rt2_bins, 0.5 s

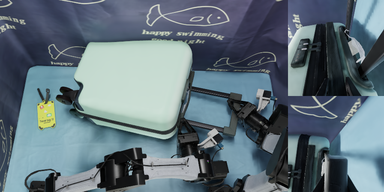R 326 -299 81, 71 65 -27, -4 -35 -94, 27. L 230 -115 122, 98 16 -13, -12 -6 -99, 28. Camera -79 10 1061, 40 1 -92, 3 -100 0

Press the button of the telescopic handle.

0 128 128 128 128 128 128 191 128 128 128 128 128 128 208
